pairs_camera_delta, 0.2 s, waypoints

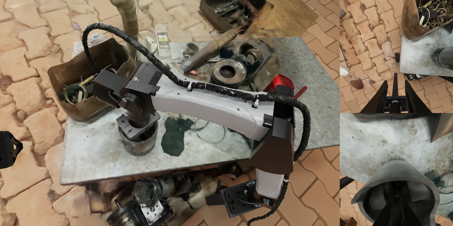R -97 47 544, -18 39 90, 76 -53 38, 13. L -345 75 377, -21 7 97, 96 -15 22, 36. Camera 623, 13 -48 -87

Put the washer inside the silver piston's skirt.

R: position x=-7 y=+0 z=+8 rotation rx=+1.2 ry=-1.9 rz=+0.4 grip=-5 | L: position x=+0 y=+0 z=+0 rotation rx=+0.1 ry=+0.0 rz=+0.0 grip=+1
